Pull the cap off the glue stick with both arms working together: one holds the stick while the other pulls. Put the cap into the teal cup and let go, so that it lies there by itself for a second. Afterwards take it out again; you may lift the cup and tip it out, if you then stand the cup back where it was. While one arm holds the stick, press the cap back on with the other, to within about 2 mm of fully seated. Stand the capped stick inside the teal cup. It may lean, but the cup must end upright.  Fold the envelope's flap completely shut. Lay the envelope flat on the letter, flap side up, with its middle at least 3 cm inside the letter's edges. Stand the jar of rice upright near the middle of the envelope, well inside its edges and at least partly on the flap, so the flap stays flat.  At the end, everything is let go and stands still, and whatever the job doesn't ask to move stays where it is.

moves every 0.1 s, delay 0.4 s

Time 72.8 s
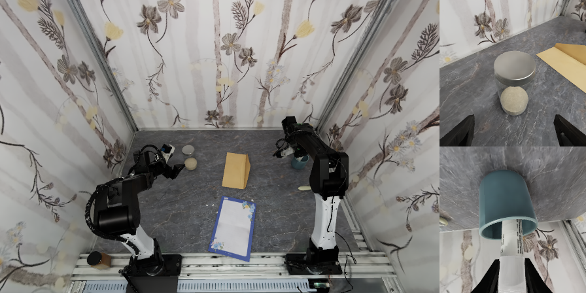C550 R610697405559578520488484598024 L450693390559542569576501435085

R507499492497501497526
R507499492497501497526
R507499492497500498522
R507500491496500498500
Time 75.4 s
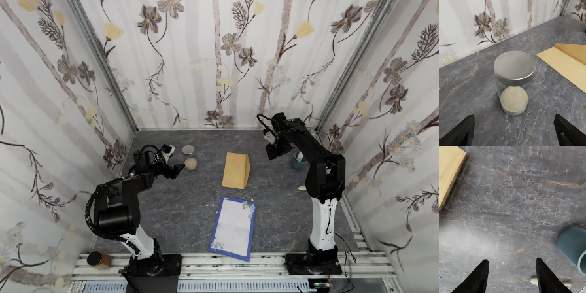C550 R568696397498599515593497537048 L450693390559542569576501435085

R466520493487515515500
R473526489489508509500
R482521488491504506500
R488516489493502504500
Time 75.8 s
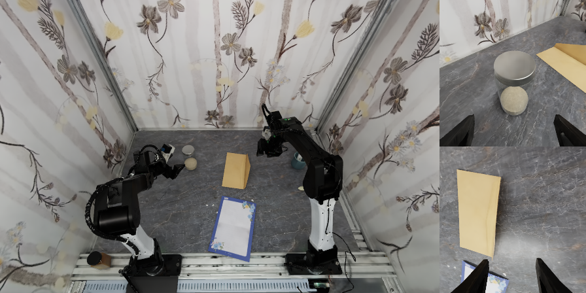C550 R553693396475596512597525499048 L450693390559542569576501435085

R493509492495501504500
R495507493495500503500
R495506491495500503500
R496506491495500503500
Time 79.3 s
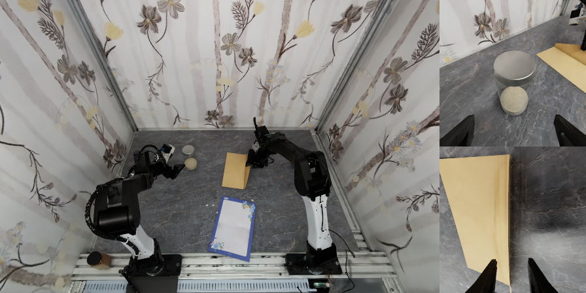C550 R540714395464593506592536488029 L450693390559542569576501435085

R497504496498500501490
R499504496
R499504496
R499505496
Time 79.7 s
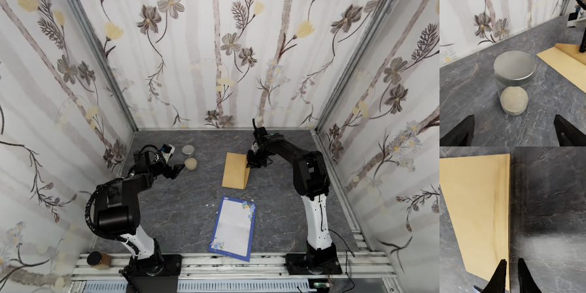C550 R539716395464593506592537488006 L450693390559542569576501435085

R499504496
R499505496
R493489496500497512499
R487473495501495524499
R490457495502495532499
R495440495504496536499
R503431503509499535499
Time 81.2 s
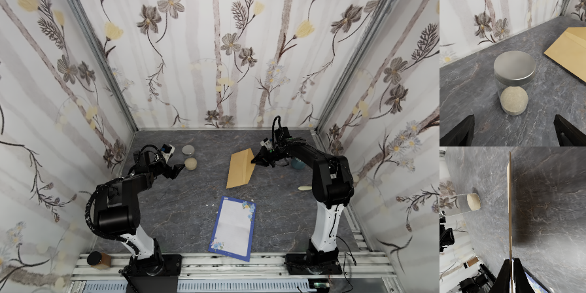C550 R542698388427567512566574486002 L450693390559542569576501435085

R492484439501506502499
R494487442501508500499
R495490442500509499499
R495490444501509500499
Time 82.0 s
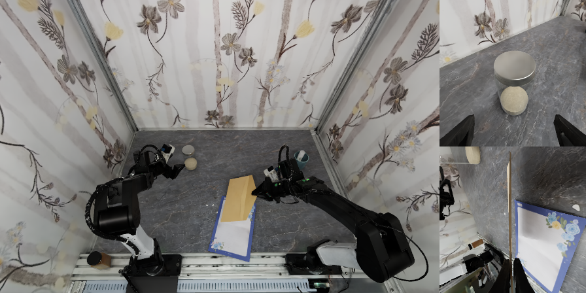C550 R536691342426565514563576481002 L450693390559542569576501435085

R497515483502501502499
R501513500501504500499
R500506505501504500499
R497494508504502503499
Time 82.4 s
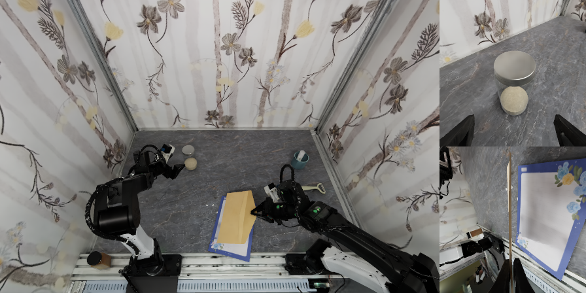C550 R533688321423562515561578486002 L450693390559542569576501435085

R496492507505501503499
R496492506505500503499
R496492506504500503499
R496492505504500503499
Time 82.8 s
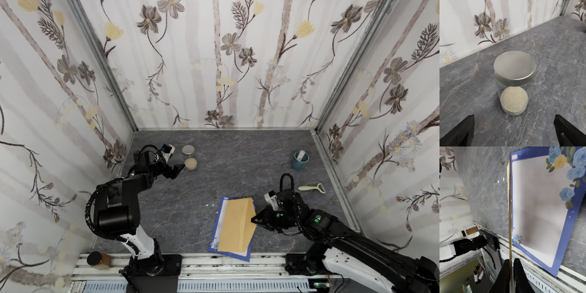C550 R534694318425564515562577483002 L450693390559542569576501435085

R496492505504500503499
R496491505505500504499
R496491505505500503499
R496491505504500503499
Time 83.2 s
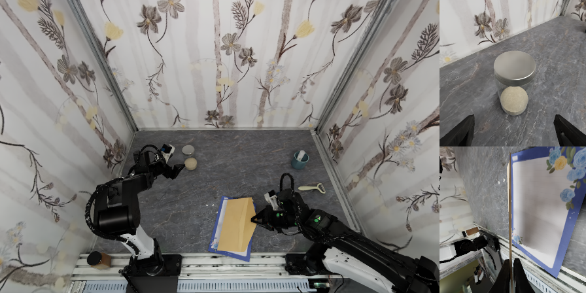C550 R534694318425564516562577483002 L450693390559542569576501435085

R496493505504500503499
R496492505504500503499
R496491505504500503499
R496492505504500503499
R496491505504500503499
R496491505504500503499
R496491505504500503499
R496491505504500503499
R496491505504500503499
R497491505504500503499
R497493504504500503499
R498495503503500502499
R499497502
R499498502
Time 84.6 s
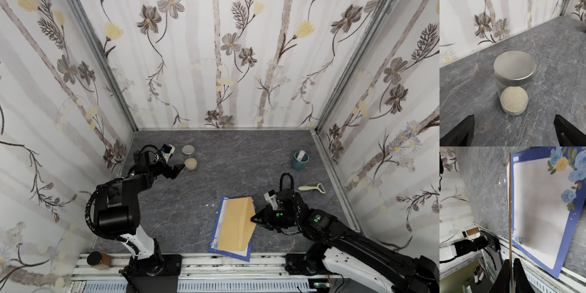C550 R533693318424563516561577484002 L450693390559542569576501435085

hold
hold
R497504504504500503499
R494509507506500505499
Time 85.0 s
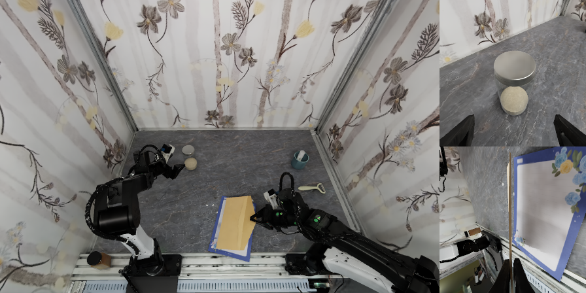C550 R533692319424562517560578485002 L450693390559542569576501435085

R500527503503500500499
R507539498500501496499
R510537498499501492499
R510532499500501490499
R507524502500500489499 L507502513501498500500
R506524501500500489499 L513505526503497500500
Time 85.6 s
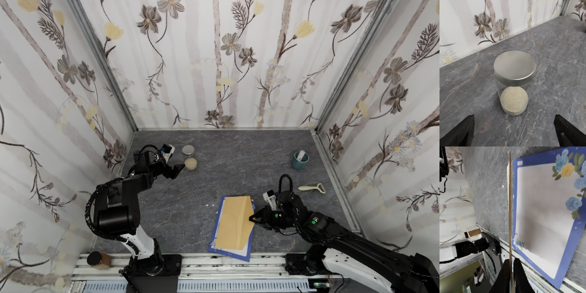C550 R532697320423561519559579486002 L450693390559542569576501435085

R506524498499499489499 L521511534502497500500
R504522496498498490499 L523514536502497500500
R503514497499498493499 L520511533502497500500
R502508499500498496499 L517508530502497500500
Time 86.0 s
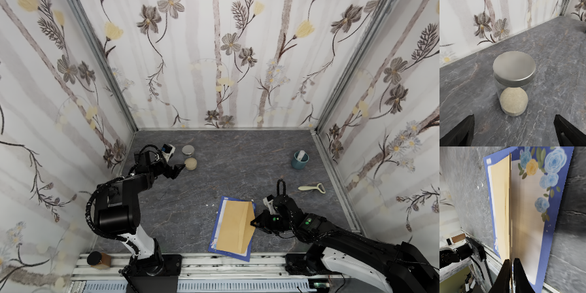C550 R535708319430570517567572482002 L452694391559542569575501434085

R501502501501499498519 L512504524502497500500
R500500501502499499519 L509502520502498500500
R510507497495502481521 L504500513502498500500
R520513493490504464508 L500499509502498501500
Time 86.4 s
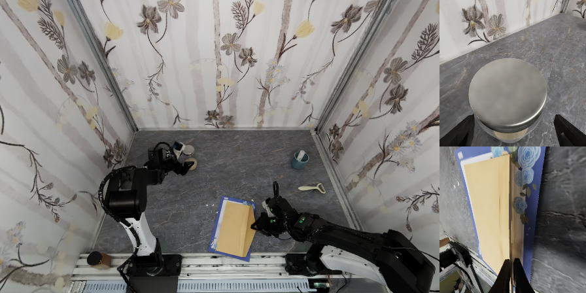C550 R536714318437576514574564480002 L461701400561543567574499433085

R505503498489503460507 L498497506502498501500
R493496502491503462500 L498497505502498501500
R481493506494502472500 L498497505502498500473
R472491510497502481500 L498497505502498500473
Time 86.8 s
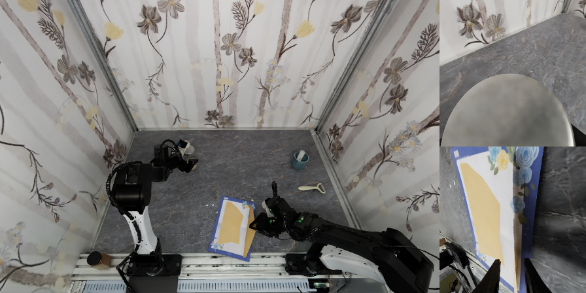C550 R536714318442580513578560480025 L464703404561542567574499433085

R478503508498503487500 L498497505502498500485
R481512505498502491500 L498497504502498501491
R490521501498502492500 L500487499498500501491
R491524501499501494500 L501478493495501501491
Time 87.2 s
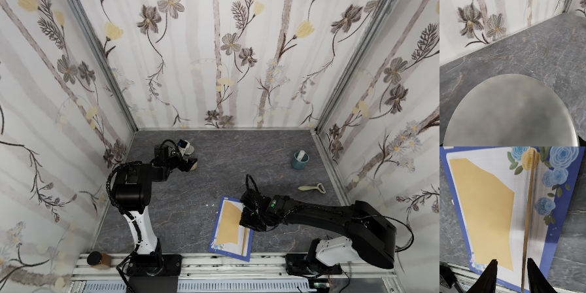C550 R526711321467594507592534479029 L464703404561542567574500433070

R497522500499501494500 L510459483498506501490
R502520499499501495500 L519442474504510500490
R505512500499502496500 L533446456507517500490
R506507499500501496500 L543462440505522499490
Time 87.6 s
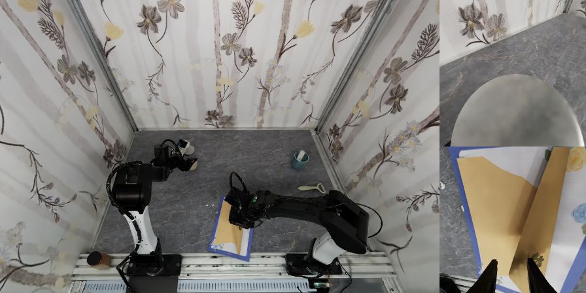C550 R517715323473596505594527479029 L464703405560543567575499434067

R508505498499501495500 L549485424501525499490
R509506497499501495500 L549499418497525500490
R517493495497502493500 L548499419498525500490
R525480494496504491500 L547493422500525499490
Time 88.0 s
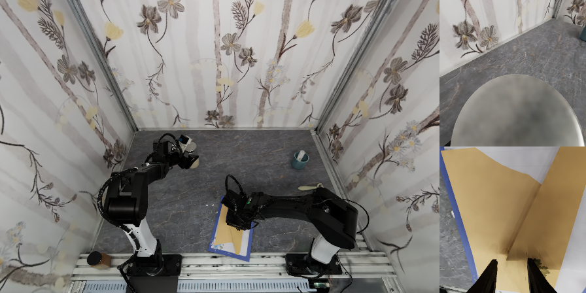C550 R515720323474597505594526479029 L470689398565542563569501428067

R541471497497509492500 L547490424501524499490
R554464502498514495500 L546492425501524499490
R572472506499519495500 L546494424500523499490
R588487504497521492500 L544495425500523499490
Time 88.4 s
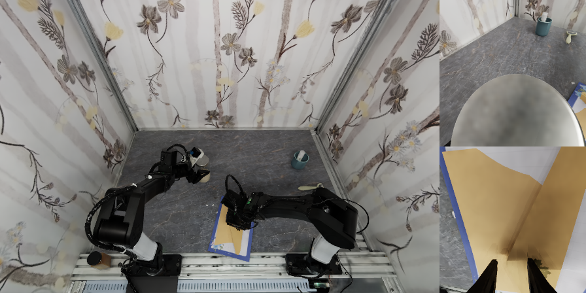C550 R516719323475597504594525478029 L486688375578544545550499413067

R585499501495520491500 L545492425502523497490
R575501500495519492500 L546489428504523496490
R555501498496514494500 L539495440504520496490
R542502496496510494500 L532501454505516495490
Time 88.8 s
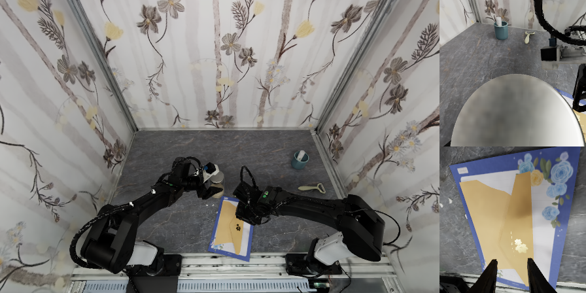C550 R528707326473596509590529467029 L503685352587543524526501403067

R528505492496504494500 L515519472501508498490
R520507490496502494500 L503535483497503502490
R516507489495500494500 L498529493497499503490
R515506489496500495500 L498513498
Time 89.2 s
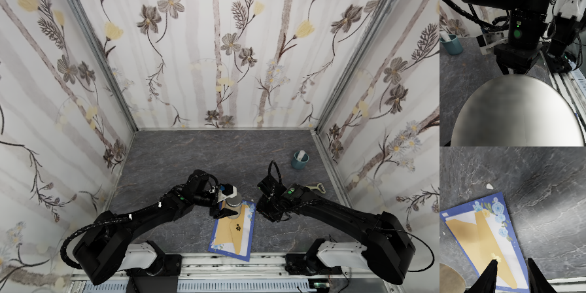C550 R546705330476596514581528448029 L519683329592540499498503400067

R514506490496500495500 L501497501503499498490
R513506490496500495500 L501494501503500497490
R513506490496500495500 L500496500502500498490
R513506490496500495500 L500496500
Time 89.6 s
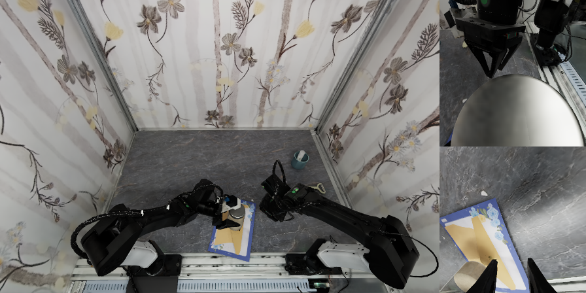C550 R549705330477596515580527446029 L521693323590543493493498400067

R514506490496500495500 L500496500
R513506490496500495500 L500496500
R513506490496501495500 L500496500
R513506490496501495500 L500496500
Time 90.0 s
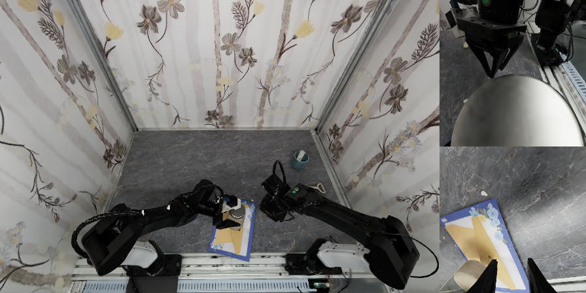C550 R549704330477596515580527447029 L521693323590543494493499400067

R514506490496501495500 L500496500
R513506490496501495500 L500496500
R513506490496501495500 L499497500
R514506490496501495500 L499498499
R514506490496501495500 L499498499
R513506490496501495500
R513506490496501495500
R513506490496501495500
R514507490496501495500 L498500499
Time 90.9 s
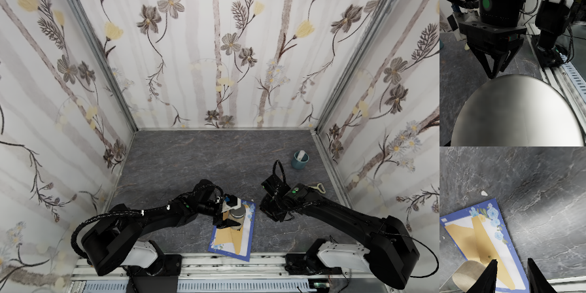C550 R549704330477596515580528447029 L521692323591542494493500400067

R514507490496501495500 L499501499
R512506492496501495500
R510504494497501496500
R510504494497501496500
R509503495497500496500
R509503495497500496500
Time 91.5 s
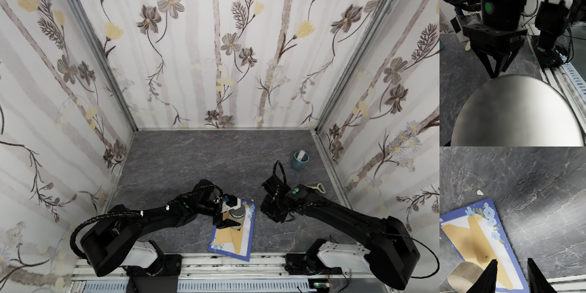C550 R550705329478597514580526446029 L521692323591542494493501400067

R509503495498501496500
R509503495498501497500
R508503496498501497500
R508503495498500497500 L496502501502500498490
R508503495498500497500 L492504502503500497490
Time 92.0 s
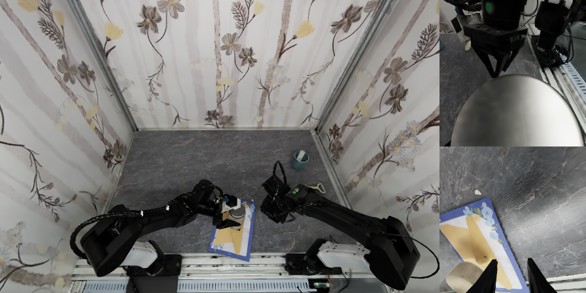C550 R550705329478597513580525446029 L521692323591542494493501400067

R508503495498500497500 L491510502502500498490
R508503495498500497500 L493512502
R508503495498500497500 L497511502
R508503496498501497500 L499513501
R506503497498501498500 L499513500499502500490
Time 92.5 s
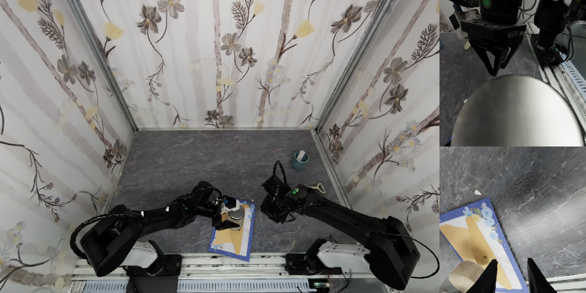C550 R550705329479597513580525446029 L520694322591542495494501400067

R504502498 L498513499
R502501498 L498508499
R502501498 L499505499
R501501498 L500501500499502500519
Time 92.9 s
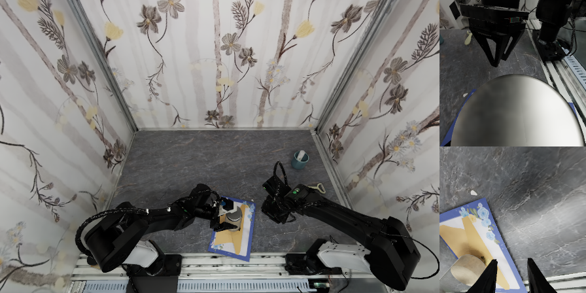C550 R551706328480597512581524446029 L518698323591542495494502400067

R501501499 L499502500499501500519
L499502499499501500514
L499503500
L498504499
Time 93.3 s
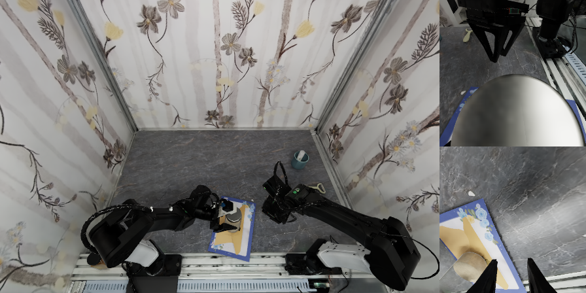C550 R552706328480597512580523445029 L518701322591541495494501400069

L498505499498501502500
L484506491495504504500
L471507484492507507500
L468508482491508507500
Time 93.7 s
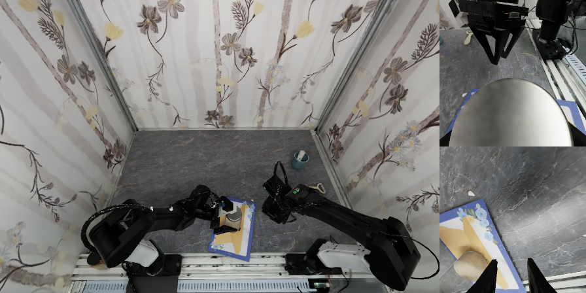C550 R552706328480597512580523445029 L518700323591540496494503400085

L463504481491507506500
L460502481490506506500
L456494484490504505500
L457488484489503504500
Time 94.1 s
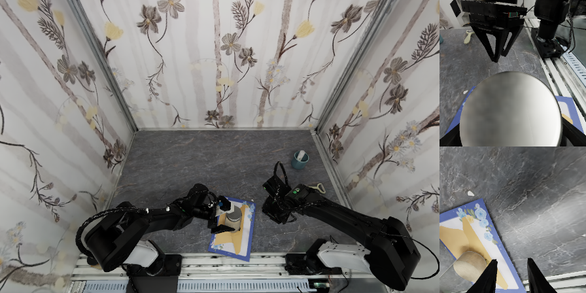C550 R552706328481597512581523445029 L515699323591541494493503400085

L465476489491503502500
L473464495494502500500
L482460498497502498500
L487462500498501498500
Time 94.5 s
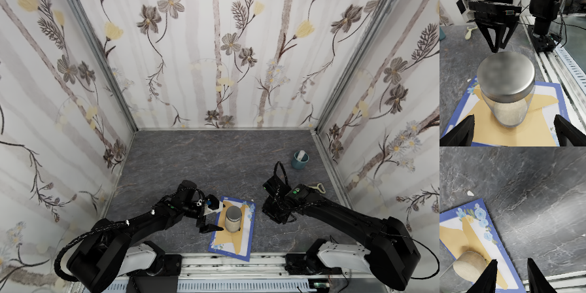C550 R552706328481597512581522445029 L503696322590543493492501400085

L492477495495502499500
L495489492493502500500
L497498490492503500500
L498499491493502500500
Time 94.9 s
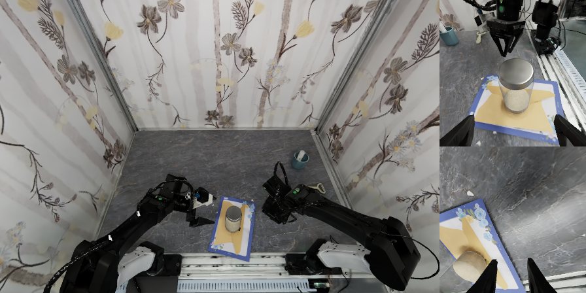C550 R552706328481597512581522445029 L496684326591542497495505400085

L498498493494502499500
L498497494494501499500
L498497494494501499500
L498498494494501499500
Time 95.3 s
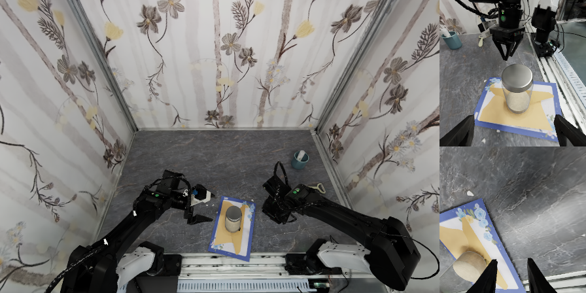C550 R552706328481597512581522445030 L495681326590542497494506400085

L498498494494501499500
L498498494494501499500
L498498494494501499500
L498498494494501499500
L499498494494501500500
L500498496496501500500
L500498498
L500498499
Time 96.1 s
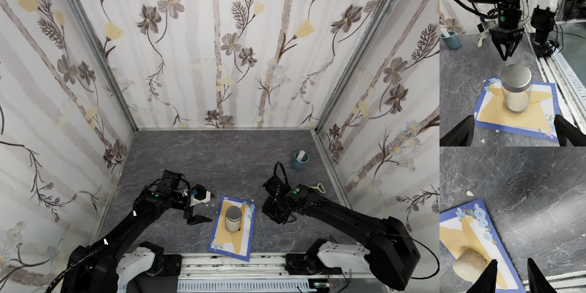C550 R552706328481597511581522445030 L494681325591542496494505400085

hold
hold
hold
hold
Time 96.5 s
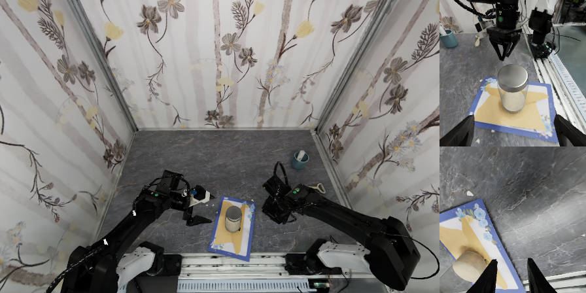C550 R552706328481597511581522445030 L494680324591542495493501400085

hold
hold
hold
hold
